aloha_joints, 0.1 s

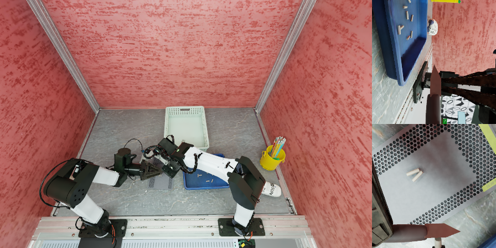R joints 54 101 78 -48 0 -1, 233 15 101, 19 26 -95, 81 -58 0, 4. L joints -18 95 22 45 72 -64, 220 65 102, -4 -99 -15, 1 -15 99, 10. Camera -133 -58 888, 64 -1 -77, -1 -100 0
[-0.309, 1.657, 0.387, 0.785, 1.264, -1.120, 0.10, 0.943, 1.762, 1.353, -0.839, 0.000, -0.010, 0.04]

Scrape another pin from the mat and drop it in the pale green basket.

[-0.308, 1.658, 0.386, 0.788, 1.274, -1.120, 0.00, 0.924, 1.751, 1.356, -0.786, -0.006, -0.009, 0.00]
